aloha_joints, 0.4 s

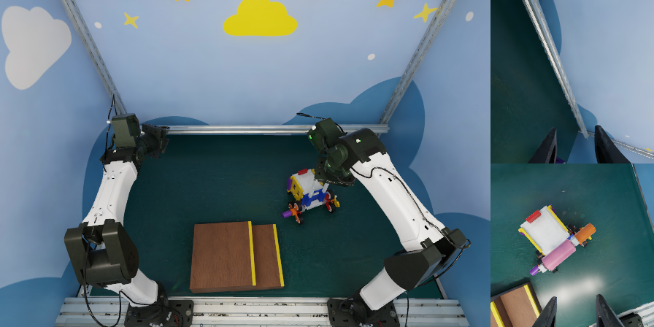R joints 28 93 108 -89 20 41, 310 -213 282, 37 -21 -91, -30 -95 9, 40. L joints 8 92 84 -22 23 -72, 483 311 295, 84 -26 -47, 42 -22 88, 35. Camera -126 36 892, 63 1 -78, 0 -100 -1
[0.143, 1.603, 1.464, -0.386, 0.402, -1.260, 0.38, 0.486, 1.631, 1.879, -1.562, 0.351, 0.710, 0.43]

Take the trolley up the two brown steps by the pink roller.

[0.143, 1.603, 1.464, -0.386, 0.402, -1.260, 0.38, 0.410, 1.628, 1.923, -1.576, 0.194, 0.244, 0.44]
